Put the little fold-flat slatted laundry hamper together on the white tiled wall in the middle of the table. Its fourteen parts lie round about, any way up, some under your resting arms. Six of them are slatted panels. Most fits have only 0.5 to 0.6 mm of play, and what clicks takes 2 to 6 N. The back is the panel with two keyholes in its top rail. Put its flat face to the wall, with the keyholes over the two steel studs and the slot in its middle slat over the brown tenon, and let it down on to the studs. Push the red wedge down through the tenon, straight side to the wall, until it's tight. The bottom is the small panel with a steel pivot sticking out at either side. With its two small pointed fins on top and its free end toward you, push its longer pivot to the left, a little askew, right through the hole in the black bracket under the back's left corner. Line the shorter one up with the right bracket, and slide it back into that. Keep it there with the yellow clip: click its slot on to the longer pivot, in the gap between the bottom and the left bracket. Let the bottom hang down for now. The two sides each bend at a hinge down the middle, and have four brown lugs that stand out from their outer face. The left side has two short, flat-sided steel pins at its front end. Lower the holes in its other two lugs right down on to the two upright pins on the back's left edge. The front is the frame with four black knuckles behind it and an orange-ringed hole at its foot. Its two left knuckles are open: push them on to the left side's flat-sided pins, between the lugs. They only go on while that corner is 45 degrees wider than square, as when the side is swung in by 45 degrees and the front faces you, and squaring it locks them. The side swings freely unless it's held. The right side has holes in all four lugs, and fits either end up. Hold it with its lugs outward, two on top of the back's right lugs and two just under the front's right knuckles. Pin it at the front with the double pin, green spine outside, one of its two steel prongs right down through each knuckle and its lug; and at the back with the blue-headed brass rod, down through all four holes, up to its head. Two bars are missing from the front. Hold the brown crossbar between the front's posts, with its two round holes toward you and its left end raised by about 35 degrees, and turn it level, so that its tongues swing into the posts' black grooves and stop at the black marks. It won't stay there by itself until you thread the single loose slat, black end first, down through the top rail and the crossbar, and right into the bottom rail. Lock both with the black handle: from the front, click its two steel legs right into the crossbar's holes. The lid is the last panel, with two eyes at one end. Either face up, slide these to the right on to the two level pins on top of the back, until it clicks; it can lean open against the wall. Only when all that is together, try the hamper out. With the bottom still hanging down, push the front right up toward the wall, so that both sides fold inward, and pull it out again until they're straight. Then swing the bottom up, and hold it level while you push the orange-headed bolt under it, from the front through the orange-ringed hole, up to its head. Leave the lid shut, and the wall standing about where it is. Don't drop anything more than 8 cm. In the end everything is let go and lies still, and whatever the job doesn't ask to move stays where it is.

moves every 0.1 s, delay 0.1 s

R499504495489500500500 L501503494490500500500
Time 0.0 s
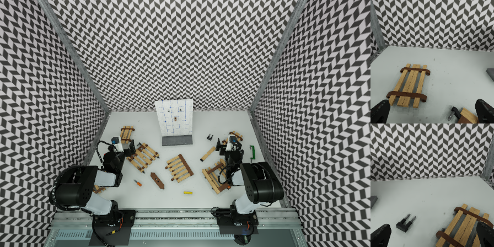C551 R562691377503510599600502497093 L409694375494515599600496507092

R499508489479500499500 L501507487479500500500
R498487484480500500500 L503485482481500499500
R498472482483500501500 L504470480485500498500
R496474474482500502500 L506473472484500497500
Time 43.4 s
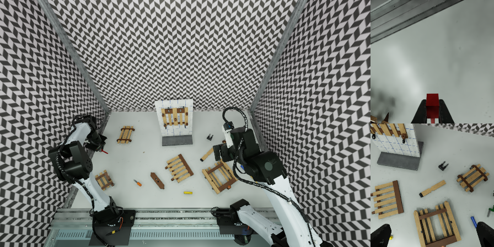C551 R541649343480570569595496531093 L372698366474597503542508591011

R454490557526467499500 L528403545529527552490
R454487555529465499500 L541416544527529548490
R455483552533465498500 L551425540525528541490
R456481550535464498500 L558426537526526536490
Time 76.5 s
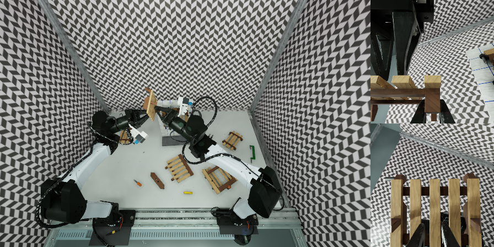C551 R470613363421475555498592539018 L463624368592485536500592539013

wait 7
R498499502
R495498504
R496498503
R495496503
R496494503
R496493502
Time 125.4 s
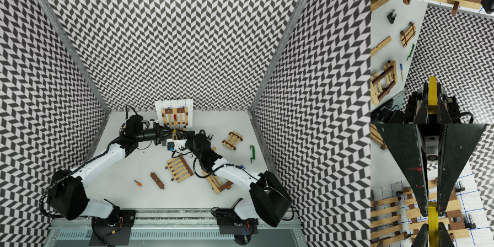C551 R488660368436513576518407531021 L485657365588530537519407530009

R500497500
R503496496
R507496492
R510496488
R512495486
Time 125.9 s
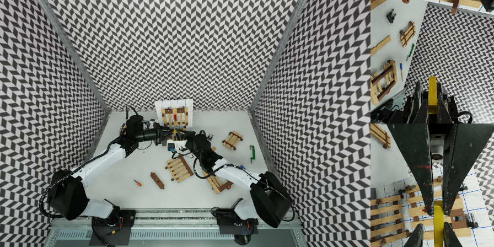C551 R489660366436513576518406531021 L486657364588530536519407530009

R511494487
R509494490
R507494493
R506494494
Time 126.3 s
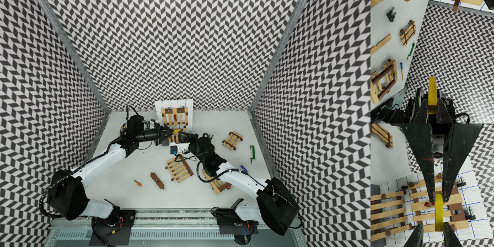C551 R492660363436514576517407531021 L486658364589530535520407531009

R506492493
R507490492
R507489492502500502500
R505489494502500502500
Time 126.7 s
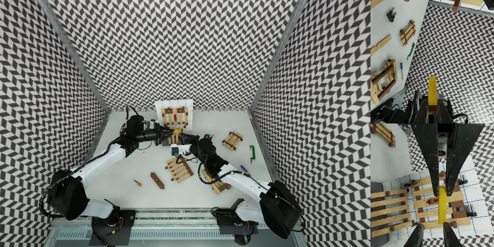C551 R493660361436514576517407532021 L486658364588530536520407531009

R503491496
R502493498
R502493498
R502492498502500503500
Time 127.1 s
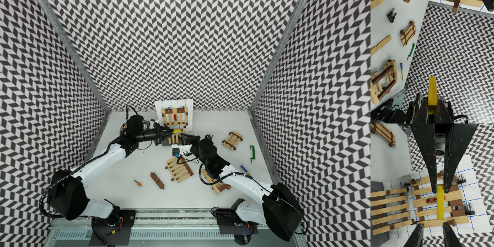C551 R494660361436515576517407532021 L486658364588530536519407531009

R501491498502500503500
R501492499
R500494500
R500495500
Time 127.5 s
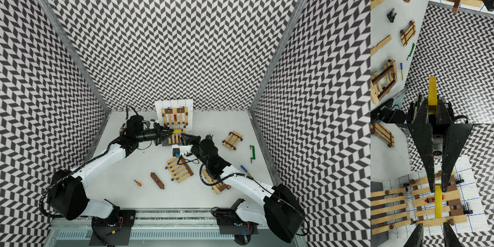C551 R494659360436513576517407531021 L486658364588530536519407531009

R499496500
R499498500
hold
hold
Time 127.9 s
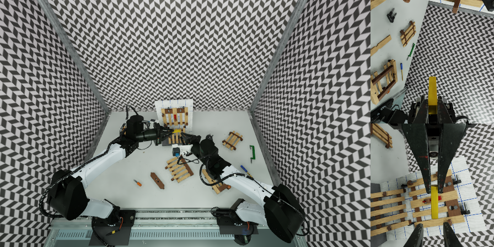C551 R494658360436511576519406530021 L486658364588530536519407531009

hold
hold
hold
R497490491502494502500 L500502507511491510492
R493479481504488505500 L499503514523482520492
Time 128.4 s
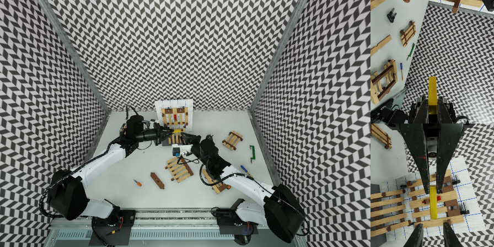C551 R494658360435511575519407530021 L485658365587531538520407530009

R499455473506486514500 L496498518537475530492
R505437468507486523500 L491493519546472536492
R517445492496495535500 L479495523547469541492
R523462517484502543500 L470497528546466543492
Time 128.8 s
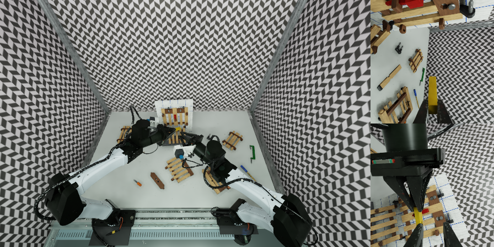C551 R496641352427492567535410527021 L487658368567534567544410501009

R518502541471504542500 L463505525540466547492
R510529551463503539500 L460510520535466550492
R502549549460498535500 L462525514526468554492
R498555543460495533500 L465539510518470556492
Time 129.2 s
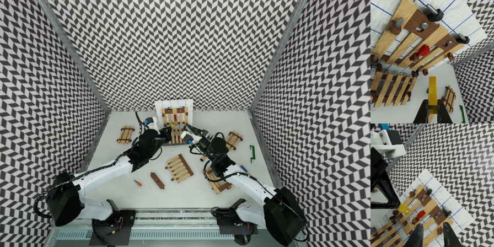C551 R500647367434490575565442549021 L478661373529526592580441491009

R493557531462490530500 L474552508509477553492
R489558521463486527500 L481557506503483549492
R488551510468484521500 L488551511499489536492
R488544503473484517500 L494546514497494526492
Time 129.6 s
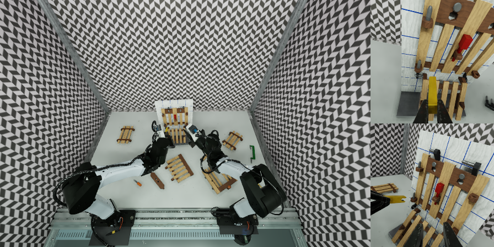C551 R499668377430503572571483569021 L473678376499528596599485505009

R492532499482488511500 L496534516497497516492
R495525499488492506500 L497523518498498510492
R497516499493496502500 L497509515500498505492
R498509500496498501500 L501501510
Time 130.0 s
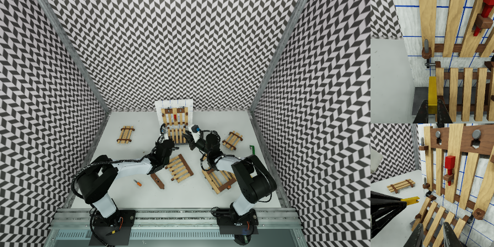C551 R498676377424507565565501576021 L470688381492532595600499508009

R499507501 L504499505
R499507501 L505500503
R499507501 L504501503
R499507502 L503502502
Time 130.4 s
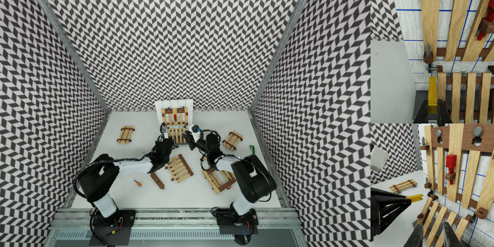C551 R497676376424507564565503576021 L471687382492530595600499508009

R500507502 L502503501
R500505501 L501502500
R500502501
hold
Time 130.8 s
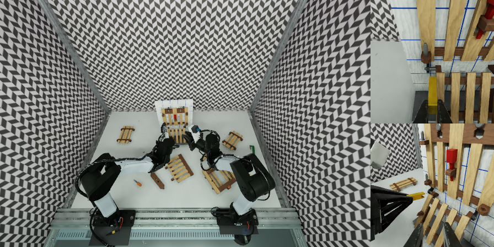C551 R497677377424508564564503577021 L471688382492531595600500508009

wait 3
L499501502501499500492
L499502505503499501492
L499503507
L499502508
L498500508
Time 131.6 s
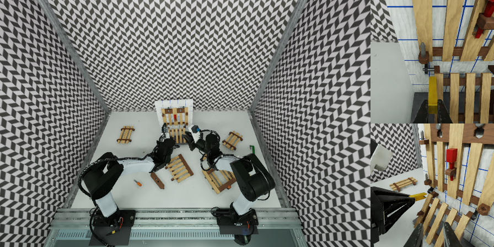C551 R497677377424508564564503576021 L472689383492529595600501508009

L497500510
L496501509
L495502507
L495503507
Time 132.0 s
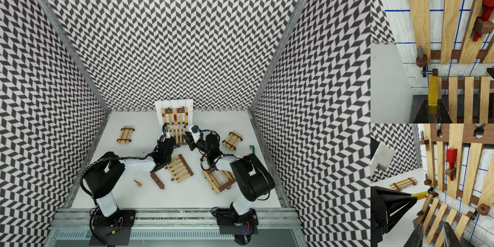C551 R497677377424508564564503576021 L473688384492528596600500508009

L495503506
L495503506
L495503506
L495503506
L496503506
L496503506
L495503506
L495504505
L495504505
L495504505
L495505505
L495504505
L495504505
L495504505
L495505505
L495504505
L495504505
L495505505
L495505505
L495504505
L495505505
L495505505
L495505505
L495504505
L495505505
L495505505
L495505505
L495504505
L495505505
L495505505
L496504502
L497503499
L498502497
L497502494
L498501491
L498501490
L497501490
L497501491
L497501491
L497501491
L497501491
L497501491
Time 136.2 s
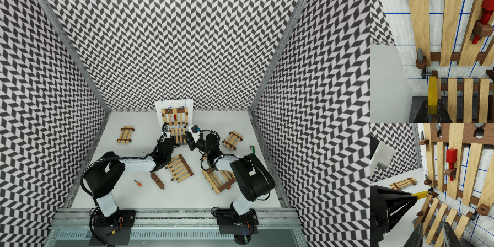C551 R497677377424508564564503576021 L472688384492527596600500509009

L497500493
L500497496
L502496498
L502497499
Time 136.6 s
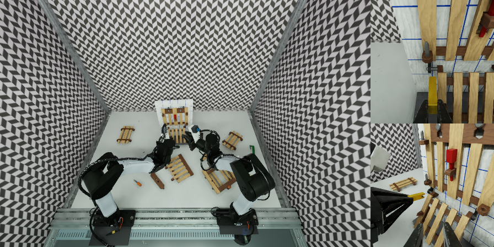C551 R497677377424508564564503576021 L471689382490529595600501510009

L502498500
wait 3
L500499502
L499499504
L499499504
L500499504
L501499503
L501499503
L501499503
L501499503
L501499503
L501500503
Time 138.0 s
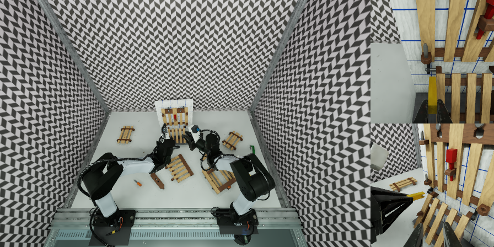C551 R497677377424508564564503576021 L471688382491528596600501509009

L501500503
L501500502
L501501502
hold
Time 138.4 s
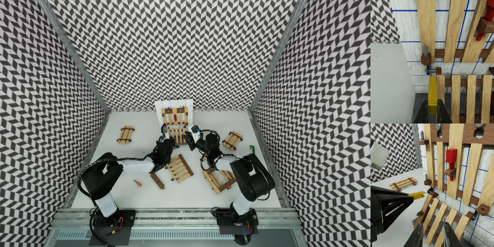C551 R497677377424508564564503576021 L471688382491528596600500509009

hold
hold
hold
hold
L500502500
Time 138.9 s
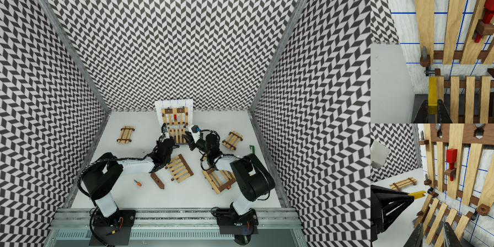C551 R497677377424508564564503576021 L472688383492528596600500509009

L500502500
L500502500
L500502500
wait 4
L499501501
L498502502
L498501502
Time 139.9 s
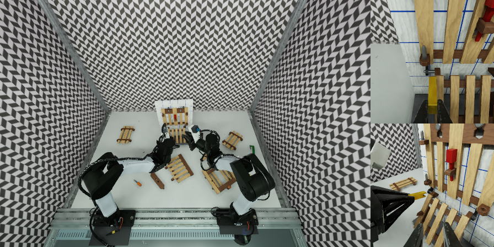C551 R497677377424508564564503576021 L471688383491528596600500509009

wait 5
L501499500
hold
hold
hold
hold
L501500501
L501501503
L500501504
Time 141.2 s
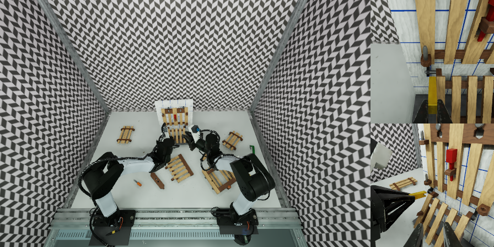C551 R497677377424508564564503576021 L471688384492528596600500509009

L499502505
L499503505
L499503506
L498503507
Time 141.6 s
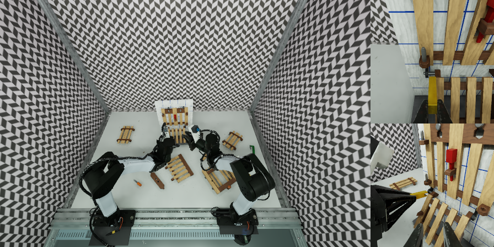C551 R497677377424508564564503576021 L472688384492528596600501509009

L498504508
L499504508
L500503505
L501501505
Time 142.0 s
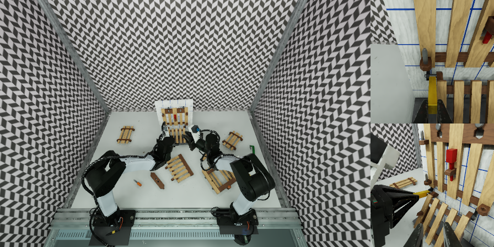C551 R497677377424508564564503576021 L471689386491528596600500509009

L500501505
L500502505
L500502504
L500502504
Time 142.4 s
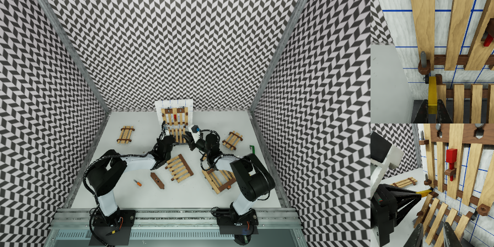C551 R497677377424508564564503576021 L471689388491528596600500509009

L499502505
L500502504
L500501503
hold
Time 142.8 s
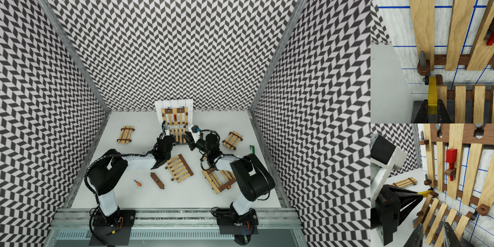C551 R497677377424508564564503576021 L471690389491528595600501509009

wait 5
L498500503
L497502504
L496503506
L495503507
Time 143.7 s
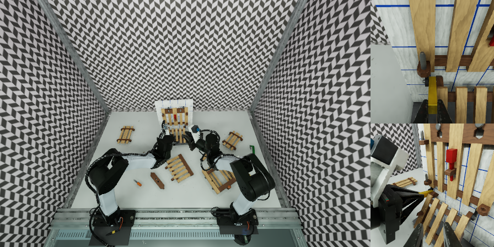C551 R497677377424508564564503576021 L471691390492528596600500508009

L496502505
L497502503
L497502502
L497502503
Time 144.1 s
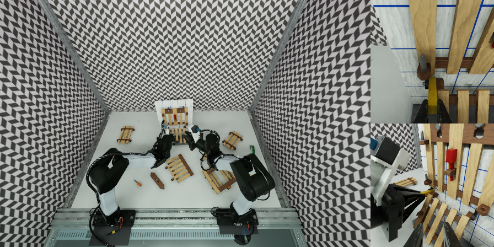C551 R497677377424508564564503576021 L471691391492528596600500508009

L496502503
L496502502
L497502502
L496502502
L497502502
L497502502
L497502502
L497502502
L497502502
L497502502
L499501501
L501500499500500500492
L503499498
L503499499
L503499499
L502499499
L502499499
L502499499
L502499499
L502499499
L502499499
L502499499
L502499499
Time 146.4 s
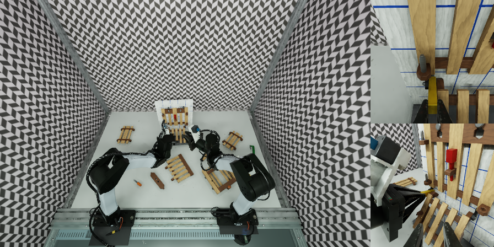C551 R497677377424508564564503576021 L471691391492528596600501508009

L502499499
hold
L501500499501501499524
L500499500501501499524
L500500499500501500518
L500503498
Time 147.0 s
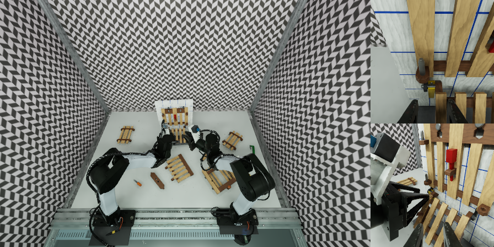C551 R497677377424508564564503576021 L471690391493527596600499508031

L499504498
L499504498
L498504498
L499504498
L499502493
L499501488
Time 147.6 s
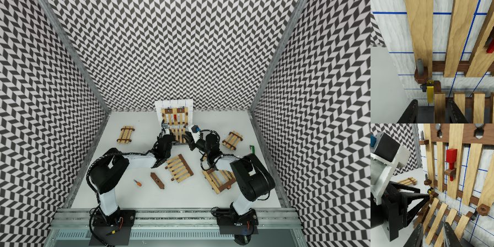C551 R497677377424508564564503576021 L471690391493527596600499508031

L498499483
L498496480
L497490482
L495487485502497498500
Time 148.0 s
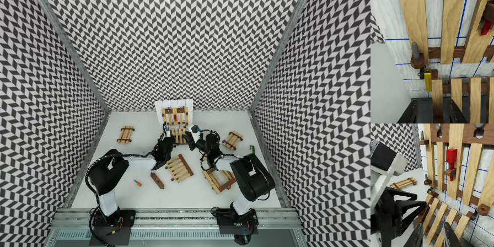C551 R497677377424508564564503576021 L473691386495529596600502505031

L493490489502497498500
L493493489501497499500
L493493488501497499500
L494491487501497499500
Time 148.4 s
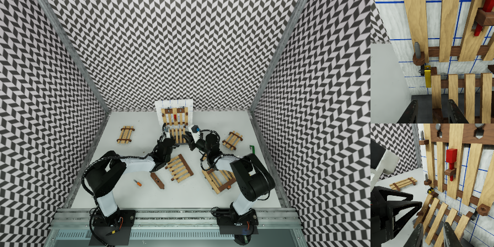C551 R497677377424508564564503576021 L473690384495529596600501505031

L494490487501497499500
L494492490501497499500
L493494493501497499500
L493496495501497500500
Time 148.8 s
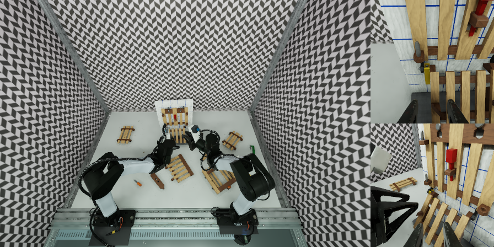C551 R497677377424508564564503576021 L473689382495529596600500505031

L493496495501497500500
L493495495501497500500
L493495495501497500500
L495495496
L497496498
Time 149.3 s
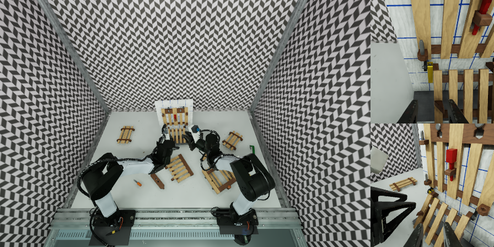C551 R497677377424508564564503576021 L472688381493528596600501507031

L498498499
hold
hold
hold
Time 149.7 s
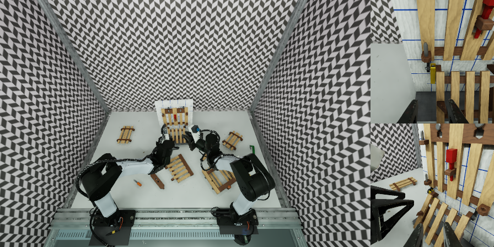C551 R497677377424508564564503576021 L471688381492528596600501508031

hold
hold
R514510508491505497540
R528521517482510494540
R551521529471520495540
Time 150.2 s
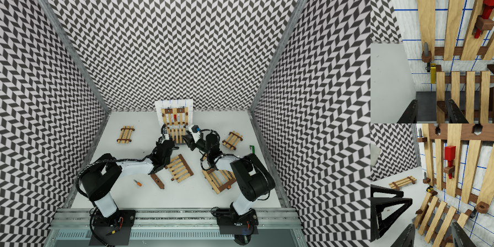C551 R500681379426514566567506574060 L471688381492528596600501508031

R566514535464527496523
R576506532460534499514
R579507525456537501500
R580517510452540502500
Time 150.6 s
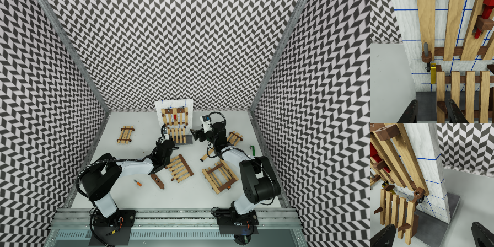C551 R522679394449537577586524545083 L471688381492528596600501508031

R580525498450542503500
R581533484449544501500
R581540474448545499500
R579549466448544496500
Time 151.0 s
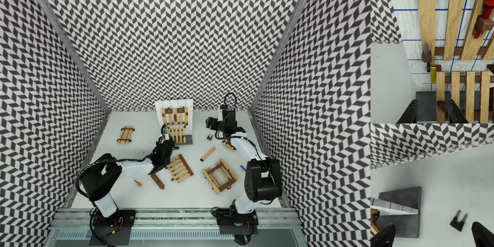C551 R547680398480567571593535493083 L471688381492528596600501508031

R578551460450543493500
R570554463456537491500
R564555468462532490500
R547556477471522492500
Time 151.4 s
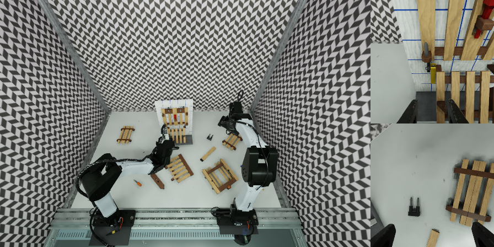C551 R570694394507591541583517447083 L471688381492528596600501508031

R534553486479514494500
R520542491487507496500
R514531495492504497500
R509516497496503497500
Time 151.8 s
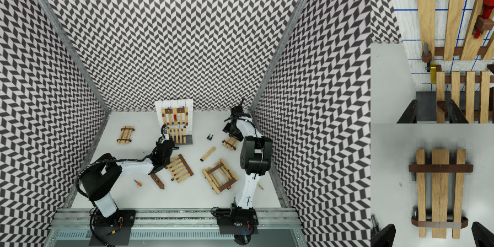C551 R578709391513596523577504437083 L471688381492528596600501508031

R506508497498502497500
R504505496498502498500
R503505495497501498500
R503506494497501498500
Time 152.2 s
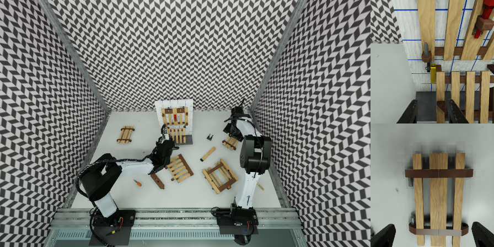C551 R579710392514596524577504436083 L471688381492528596600501508031

R503506493496501498500
R502506494497501499500
R501506494497501499500
R500504494497501500500
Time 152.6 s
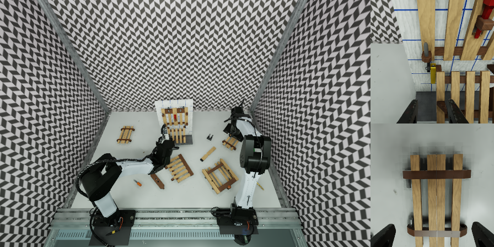C551 R580710392516596523577503436083 L471688381492528596600501508031

R500503495
R499503496
R500502497
R500500499
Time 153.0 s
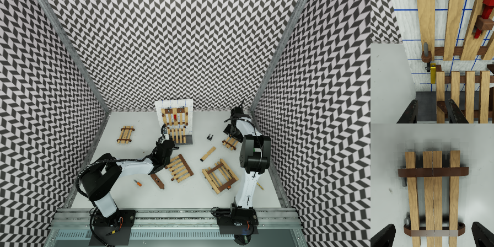C551 R580711391516596521576501435083 L471688381492528596600501508031

hold
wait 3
R500504502
R501508503
R501511503
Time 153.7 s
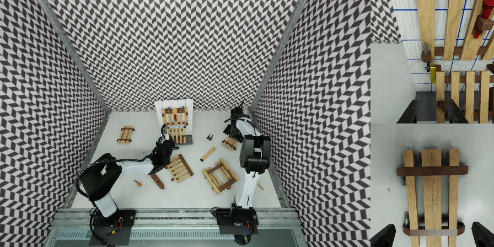C551 R580712391516597520576501435083 L471688381492528596600501508031

R502512504
R502511504
R502509506
R502509506
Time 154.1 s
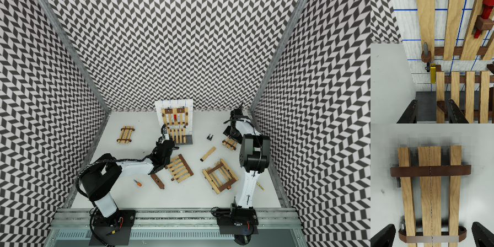C551 R580715390516597519576500435083 L471688381492528596600501508031

R502509506502499499500
R502506505
R501504504
R501501505
